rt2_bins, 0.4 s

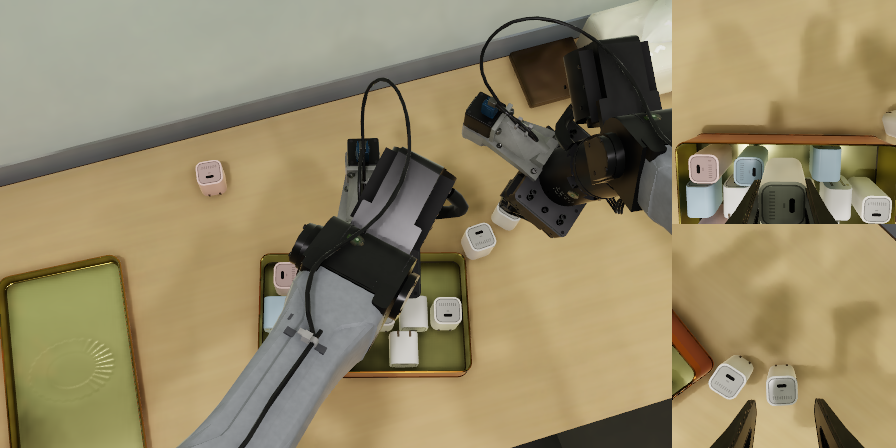R 342 -230 77, 28 19 -94, 63 -78 3, 44. L 315 -44 86, 33 -9 -94, -26 -97 0, 29. Camera 111 41 838, 31 -9 -95, -28 -96 0

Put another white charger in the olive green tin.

0 128 128 128 129 128 129 132 127 127 128 128 128 128 203
